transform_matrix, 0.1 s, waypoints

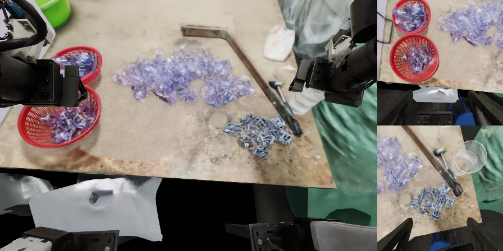R 325 -317 212, 33 -9 -94, -35 -94 -3, 89. L 284 240 271, 44 1 -90, 0 -100 -1, 92. Camera 58 4 558, 46 -4 -89, -4 -100 3
right matrix: 0.878 -0.346 0.330 0.325 -0.337 -0.938 -0.088 -0.317 0.340 -0.034 -0.940 0.212; gripper: 0.089
left matrix: 0.897 0.000 0.442 0.284 -0.005 -1.000 0.008 0.240 0.442 -0.010 -0.897 0.271; gripper: 0.092

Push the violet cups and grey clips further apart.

right matrix: 0.889 -0.007 0.457 0.284 -0.008 -1.000 0.000 -0.348 0.457 -0.004 -0.889 0.270; gripper: 0.091
left matrix: 0.899 -0.008 0.438 0.283 -0.010 -1.000 0.001 0.239 0.438 -0.005 -0.899 0.271
